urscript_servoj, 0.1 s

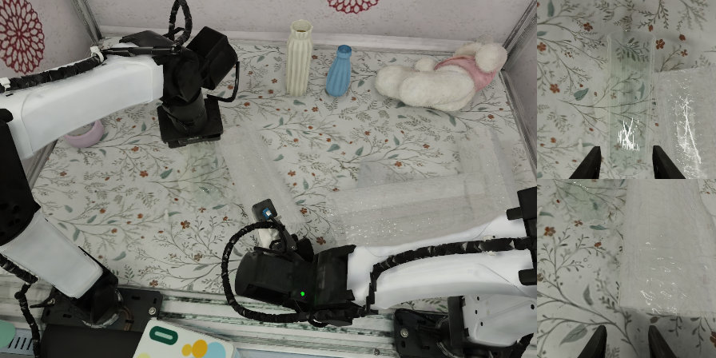R joints 86 91 41 -12 35 47, 119 19 59, 61 34 -72, 50 -87 1, 36. L joints -30 92 72 -60 -13 -47, 299 175 139, 28 10 -96, 30 -95 -1, 44. Camera -121 3 692, 52 4 -85, 8 -100 0
servoj([1.4925, 1.5959, 0.7222, -0.2121, 0.6076, 0.8220]) # right
rq_move(157) # right
servoj([-0.5181, 1.6018, 1.2603, -1.0442, -0.2243, -0.8134]) # left
rq_move(134) # left

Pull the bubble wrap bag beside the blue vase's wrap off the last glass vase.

servoj([1.4925, 1.5959, 0.7222, -0.2138, 0.6076, 0.8220]) # right
rq_move(159) # right
rq_move(120) # left
